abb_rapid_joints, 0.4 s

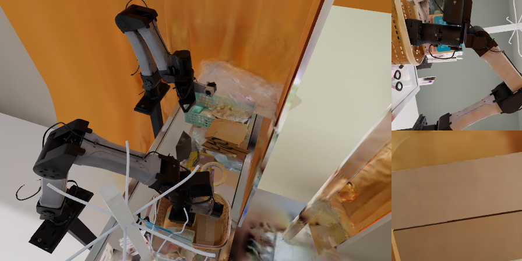R joints 22 115 81 -43 8 12, 397 -173 40, 24 -4 -97, 15 -99 8, 32. L joints -1 77 10 75 68 -90, 244 147 200, 35 -94 5, -14 0 99, 60. Camera 519 -435 820, -24 60 -77, 93 37 0
T_ROB_R: MoveAbsJ [22.1,115.0,80.6,-43.2,7.8,11.8], vmax, fine, tool0;
T_ROB_R: g_MoveTo 32.4;
T_ROB_L: MoveAbsJ [-1.5,76.6,9.9,74.5,67.9,-90.1], vmax, fine, tool0;
T_ROB_L: g_MoveTo 59.9;

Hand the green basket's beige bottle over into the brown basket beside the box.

T_ROB_R: MoveAbsJ [22.0,116.1,78.8,-40.2,8.1,11.3], vmax, fine, tool0;
T_ROB_R: g_MoveTo 19.7;
T_ROB_L: MoveAbsJ [-1.3,75.5,9.9,74.0,68.5,-90.2], vmax, fine, tool0;
T_ROB_L: g_MoveTo 59.5;
